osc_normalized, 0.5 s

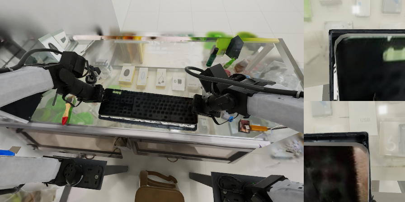R 279 -140 56, 25 18 -95, -10 -97 -21, 31. L 299 266 59, 21 -23 -95, -2 -97 23, 31. Camera 54 0 550, 45 9 -89, 9 -99 -5

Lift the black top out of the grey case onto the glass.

[0.016, 0.050, 0.068, 0.060, -0.029, 0.014, 0.36, 0.002, 0.001, 0.000, 0.003, -0.002, -0.001, 0.34]
